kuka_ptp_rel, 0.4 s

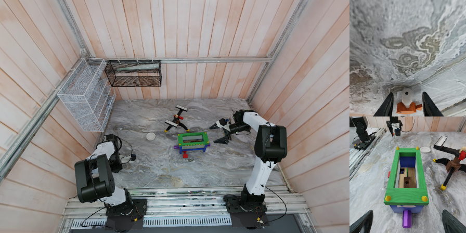R joints -4 115 84 -76 -65 -109, 339 -177 139, -6 91 -41, 100 7 0, 92. L joints 17 87 44 -50 -12 84, 197 401 18, -10 19 -98, -92 -39 2, 39. Camera -117 59 880, 63 -1 -78, -2 -100 0

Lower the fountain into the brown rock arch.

R: GRIP(92.2)
L: PTP_REL {A1 0.00, A2 0.00, A3 -0.01, A4 0.19, A5 -0.06, A6 0.00}
L: GRIP(0.0)
